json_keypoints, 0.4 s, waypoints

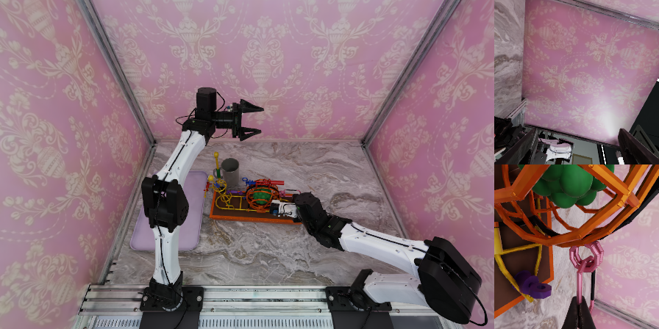R 309 -120 151, 85 13 -51, 52 -2 85, 3. L 470 22 382, 7 -99 -9, 23 -7 97, 78. Camera -120 58 882, 63 0 -78, 0 -100 0
{"right": {"points": [206.7, -135.8, 212.6, 302.6, -120.1, 141.2, 314.6, -120.6, 161.0]}, "left": {"points": [461.6, 140.8, 393.2, 481.5, 18.0, 429.8, 459.3, 25.4, 334.1]}}

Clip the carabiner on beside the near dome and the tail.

{"right": {"points": [203.8, -143.5, 196.6, 301.7, -114.9, 132.5, 311.7, -118.4, 149.4]}, "left": {"points": [461.7, 140.9, 393.1, 481.5, 18.0, 429.8, 459.3, 25.4, 334.2]}}
